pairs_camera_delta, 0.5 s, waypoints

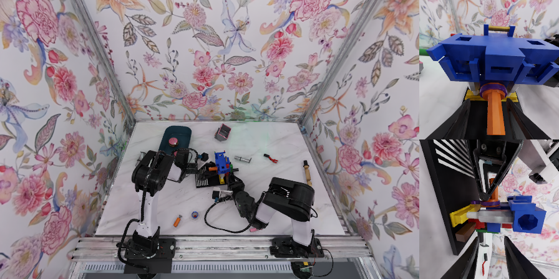R 103 193 889, -27 -62 74, 2 -77 -64, 40. L 19 154 942, 95 7 30, 15 74 -66, 61. Camera 882, 1 -63 -77

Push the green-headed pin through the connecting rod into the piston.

R: grip=+1 | L: position x=-24 y=+0 z=-18 rotation rx=+0.5 ry=+1.0 rz=+0.5 grip=+1
